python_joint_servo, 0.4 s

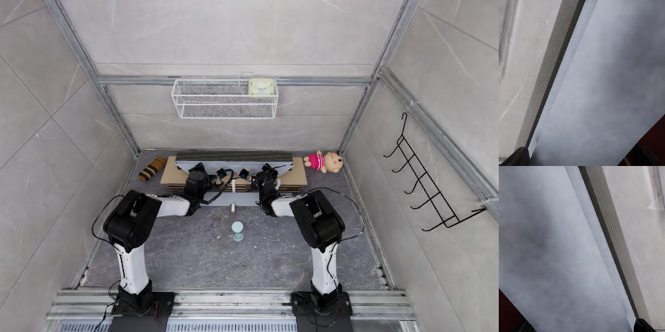R joints 29 115 58 38 27 -58, 500 -126 118, 96 -1 -29, 27 -40 88, 72. L joints -25 113 56 39 -23 60, 506 148 117, 96 -1 -29, -27 -38 -88, 71. Camera -125 -53 888, 65 -1 -76, 0 -100 0
right.servo_j([0.499, 2.002, 1.011, 0.664, 0.472, -1.004])
right.gripper.move(0.072)
left.servo_j([-0.429, 1.973, 0.981, 0.681, -0.400, 1.056])
left.gripper.move(0.071)

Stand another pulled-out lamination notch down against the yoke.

right.servo_j([0.486, 2.034, 1.050, 0.693, 0.460, -1.007])
right.gripper.move(0.069)
left.servo_j([-0.414, 1.994, 1.008, 0.700, -0.385, 1.042])
left.gripper.move(0.068)
